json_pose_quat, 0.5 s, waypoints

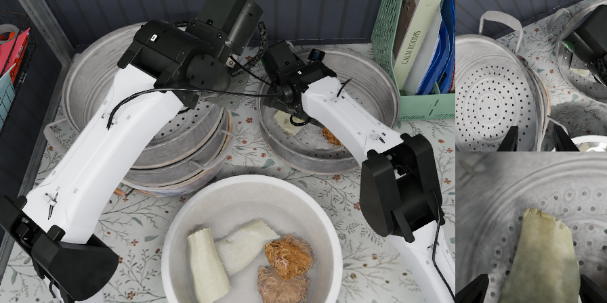R 550 -62 26, 48 -13 -87, -40 -91 -8, 92. L 420 94 278, 58 5 -81, -26 -93 -25, 38. Camera 3 1 793, 48 11 -87, 6 -99 -10
{"right": {"position": [0.550, -0.062, 0.026], "rotation": [0.013, 0.944, -0.207, 0.257], "gripper": 0.092}, "left": {"position": [0.420, 0.094, 0.278], "rotation": [0.082, -0.937, 0.166, -0.296], "gripper": 0.038}}

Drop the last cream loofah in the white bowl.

{"right": {"position": [0.552, -0.068, 0.025], "rotation": [0.019, 0.939, -0.217, 0.265], "gripper": 0.093}, "left": {"position": [0.418, 0.095, 0.268], "rotation": [0.087, -0.944, 0.156, -0.279]}}
